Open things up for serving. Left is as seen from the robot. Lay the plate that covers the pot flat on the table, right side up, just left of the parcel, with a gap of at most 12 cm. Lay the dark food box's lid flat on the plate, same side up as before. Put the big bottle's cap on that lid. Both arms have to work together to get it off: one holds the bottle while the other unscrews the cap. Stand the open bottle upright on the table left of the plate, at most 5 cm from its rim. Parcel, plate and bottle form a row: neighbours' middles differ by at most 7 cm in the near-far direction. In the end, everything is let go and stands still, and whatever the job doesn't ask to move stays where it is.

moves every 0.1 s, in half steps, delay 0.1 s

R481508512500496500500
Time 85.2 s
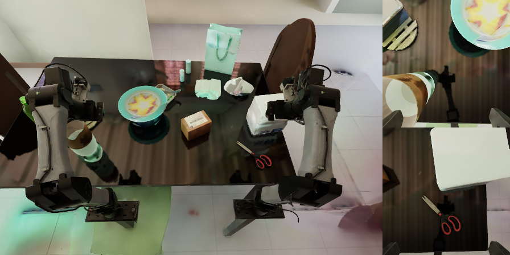C555 R586648371502587550600498499092 L406651369498588547600500506092

R462516524498494500500
R441524540498492500493
R435528550498494500493
R450524548500498500500
R452522548502500499500
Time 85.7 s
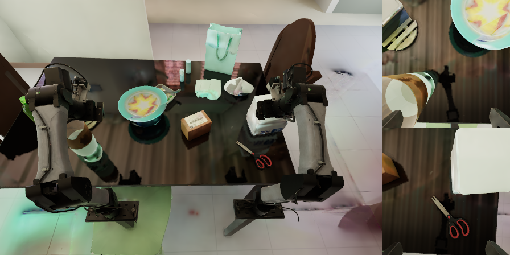C555 R576652375497588547600499509086 L406651369498588547600500506092

R449522550502500499500
R438524553502498499500
R435528559500498498493
R437528559502498499493
R437522559504498499500
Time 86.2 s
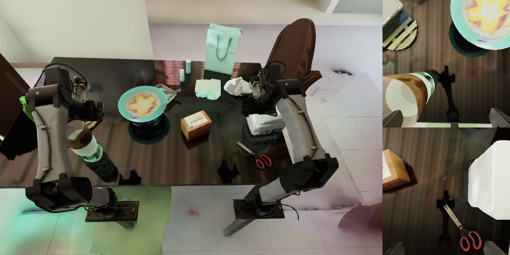C555 R563659383494590544599499516081 L406651369498588547600500506092

R436518561506498499500
R434514561506498499500
R431512564508496502500
R432514562508496502500
R432516560508496502500
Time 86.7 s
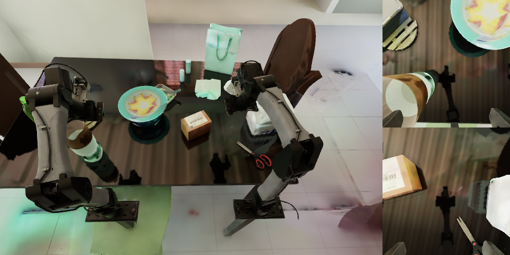C555 R549667392492591540597498523079 L406651369498588547600500506092

R430518560508496502500
R431522558508494502494
R429526557506494501494
R429528557506494501500
R450514546508498502500
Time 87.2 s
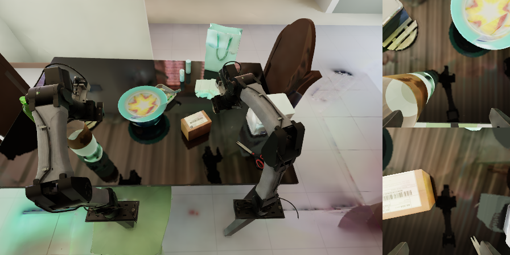C555 R535675401489592538595499530074 L406651369498588547600500506092

R451516542508498502500
R446518545506496501500
R432526554506494501500
R447522541504496501500
R448526537504496501500
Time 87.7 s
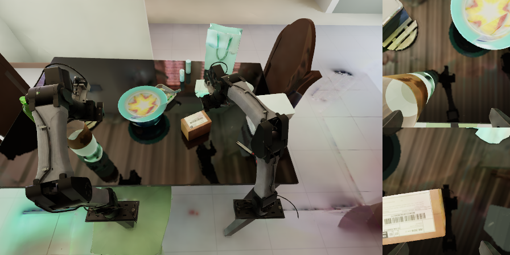C555 R525682408487592537594499535074 L406651369498588547600500506092

R445524541504494501500
R430528551506492501500
R446526539504494501500
R445530532502492500500
R442528536502492500500
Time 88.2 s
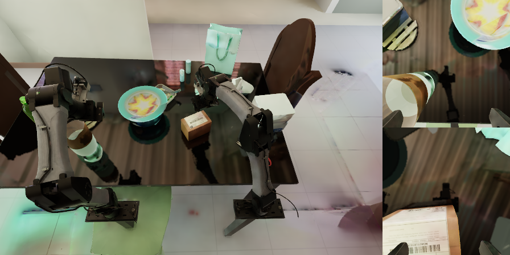C555 R515689414486592536592499540074 L406651369498588547600500506092

R435530542502490500500
R435544532498490500500
R447550516495490497500
R457546508493490496500
R471532501493492496500
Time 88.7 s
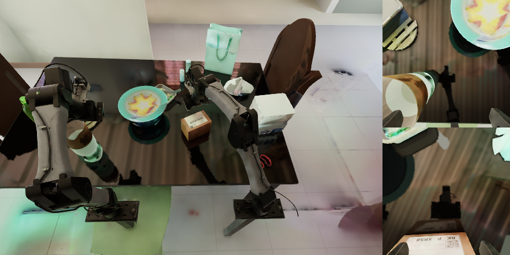C555 R504696423483591538590499543074 L406651369498588547600500506092

R476528498495492497500
R481528493495492497500
R481528493495494497500
R479528495494494499500
R481524495494494499500
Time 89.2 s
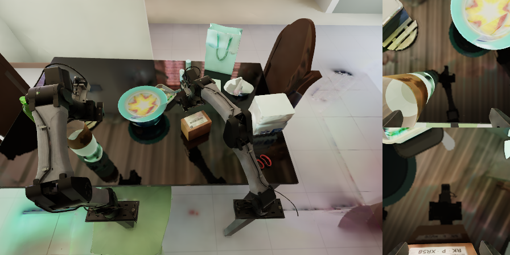C555 R501700424483591537589498545074 L406651369498588547600500506092

R486524490494494499500
R488526489495496497500
R487528487495496497500
R487530487494496499500
R489530487494496499500
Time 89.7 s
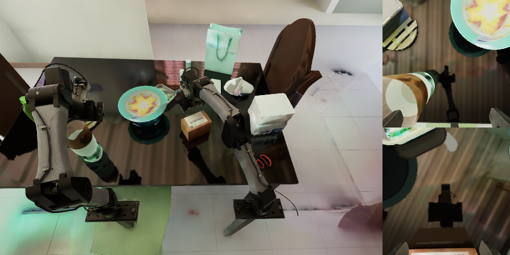C555 R499701424483591537589498546074 L406651369498588547600500506092

R490524491
R488512497
R488508499
R488508497
R488508497
R490508498
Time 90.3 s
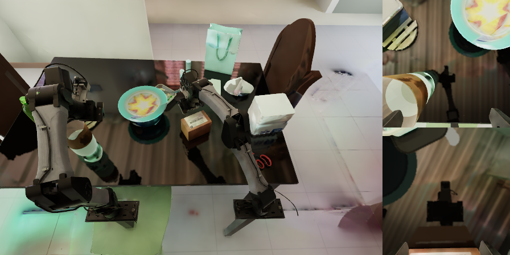C555 R499704423484592535589498546074 L406651369498588547600500506092

R492510498
R496510499
R498510500
R500508500
hold
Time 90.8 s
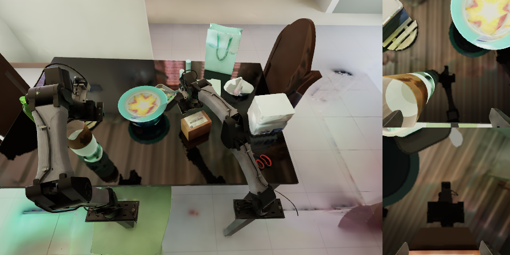C555 R498705423483592535588499547074 L406651369498588547600500506092

hold
hold
hold
R504498493
R510498486
R514496477
